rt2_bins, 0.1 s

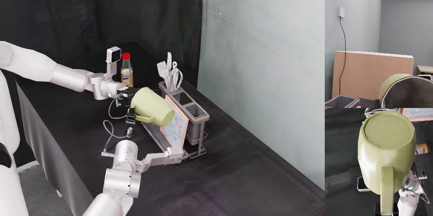R 402 -39 216, 55 83 0, -14 9 -99, 15. L 503 21 203, 30 -91 29, -95 -28 11, 8. Camera 0 -828 931, 43 66 -61, 85 -53 1

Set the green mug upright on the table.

0 128 129 128 128 128 128 60 129 129 128 128 128 128 255
